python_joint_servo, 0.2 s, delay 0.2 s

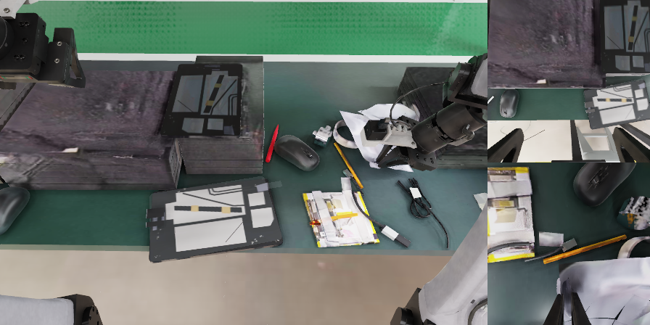R joints -21 110 78 -56 -27 -113, 359 -285 67, 18 43 -89, 98 -1 19, 9. L joints 12 75 100 -85 8 10, 272 272 325, 50 -2 -87, 0 -100 2, 92. Camera -76 -1 567, 65 1 -76, 2 -100 0
right.servo_j([-0.372, 1.920, 1.355, -0.982, -0.469, -1.980])
right.gripper.move(0.009)
left.servo_j([0.212, 1.318, 1.742, -1.477, 0.132, 0.180])
left.gripper.move(0.092)

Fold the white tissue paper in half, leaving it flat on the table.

right.servo_j([-0.323, 1.712, 0.998, -0.527, -0.208, -2.036])
right.gripper.move(0.000)
